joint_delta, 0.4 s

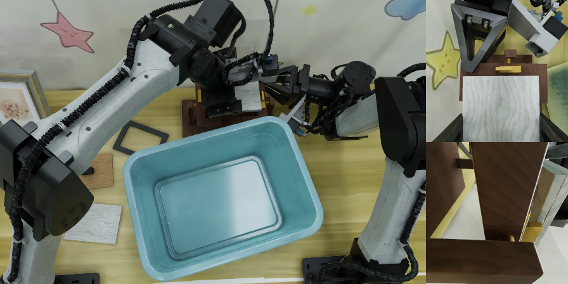R joints -1 129 50 82 -76 -91, 409 -154 101, 25 97 1, -6 0 100, 20. L joints -41 130 122 -58 19 45, 365 -86 137, 8 -49 -87, -100 -1 -8, 79. Camera 59 -5 726, 32 -5 -95, -6 -100 3

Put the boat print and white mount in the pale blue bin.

R500500500500500500490 L464388544375468407481
